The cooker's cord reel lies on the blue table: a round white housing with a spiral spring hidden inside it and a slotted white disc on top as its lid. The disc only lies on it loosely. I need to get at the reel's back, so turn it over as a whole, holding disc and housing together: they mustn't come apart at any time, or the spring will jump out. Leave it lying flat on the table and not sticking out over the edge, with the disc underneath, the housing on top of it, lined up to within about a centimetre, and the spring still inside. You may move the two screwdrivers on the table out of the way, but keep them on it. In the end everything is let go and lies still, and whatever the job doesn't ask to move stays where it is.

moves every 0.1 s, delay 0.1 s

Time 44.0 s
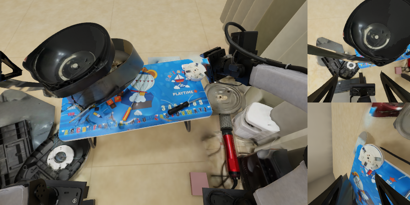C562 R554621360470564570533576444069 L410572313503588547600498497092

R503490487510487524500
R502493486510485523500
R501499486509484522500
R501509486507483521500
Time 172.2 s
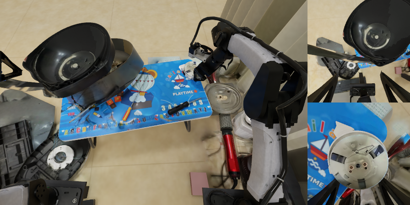C562 R557644365480597515571504570079 L410572313503588547600498497092

R501500500501500500513
R500500500500500500507
hold
hold
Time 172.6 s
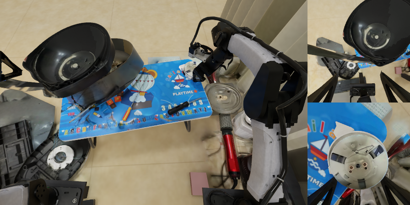C562 R557644365480597515571504570091 L410572313503588547600498497092

hold
R501490500502500500500
R501481499
R501470498504500500500
R502459500507500500500
R504456502510507505500
R505456501511513510500
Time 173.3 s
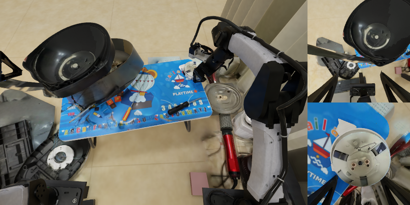C562 R557641364479597516571504570091 L410572313503588547600498497092

R504462498510517514500
R508470495507520517500
R509475493505521519500
R507475493504521520500
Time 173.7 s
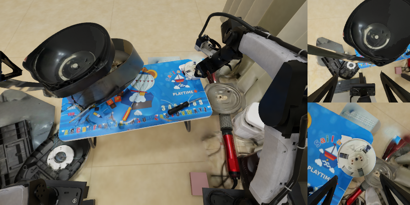C562 R558635365470591530581508558091 L410572313503588547600498497092

R505473493504520521495
R505471493505520522495
R505471493504519523500
R506473492503519523500
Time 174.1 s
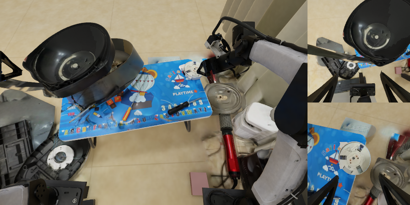C562 R560632364460582541588522542087 L410572313503588547600498497092

R505474492503517524500
R505475491502516525500
R505476491501515526495
R505476491501514527495
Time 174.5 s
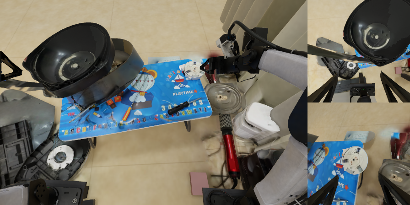C562 R562629364450570552587541528084 L410572313503588547600498497092

R505477491501513527500
R505478490500512528500
R505479490499510528500
R505480489498509529500
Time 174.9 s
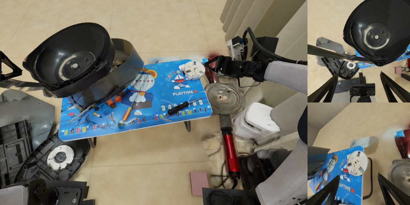C562 R564628364443556560579559520082 L410572313503588547600498497092

R504482489498507529495
R504484489496506530495
R503488489495503530495
R503495488493502530500
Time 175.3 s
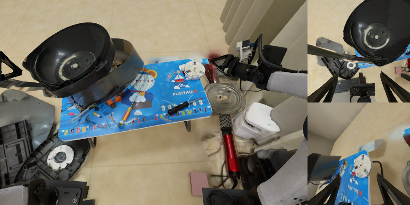C562 R566623364435537566562577518077 L410572313503588547600498497092

R503506488490499530500
R502515487486497530500
R502518487485496529500
R502516487486495528500
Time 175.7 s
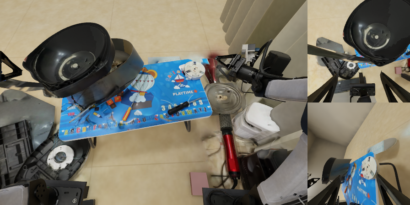C562 R568623364426516565536591518075 L410572313503588547600498497092

R501517488485493526494
R501521489482491525494
R500523491482490523494
R500519495483489521500
